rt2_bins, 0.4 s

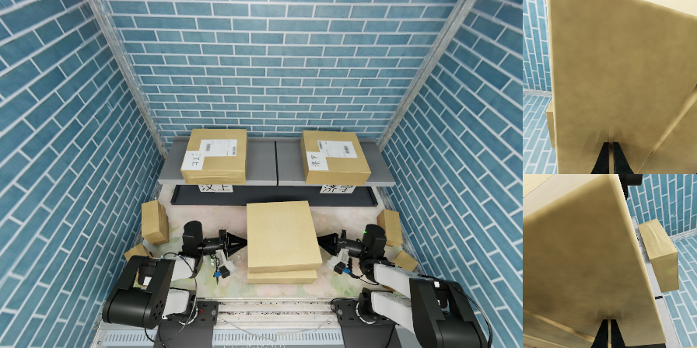R 206 -151 133, 29 95 -11, 37 0 93, 2. L 199 117 130, 15 -98 -10, -22 7 -97, 3. Camera -103 70 881, 64 -2 -77, -1 -100 2

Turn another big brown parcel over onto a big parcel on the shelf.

0 127 129 127 131 148 132 246 130 128 135 125 159 128 245
